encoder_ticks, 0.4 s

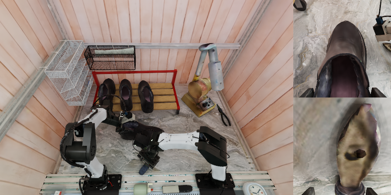R joints 69 113 74 -43 -16 111, 89 70 21, -23 22 -95, -66 -75 -1, 60. L joints -2 96 58 -51 56 86, 277 154 117, -1 -83 -55, -100 -1 2, 67. Camera -120 78 871, 64 -2 -77, -1 -100 1
2834,3335,2886,1554,1862,3314,60,2023,3137,2711,1470,2689,3023,67

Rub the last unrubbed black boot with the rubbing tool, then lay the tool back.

2835,3340,2864,1575,1863,3312,56,2024,3148,2697,1484,2655,3032,26
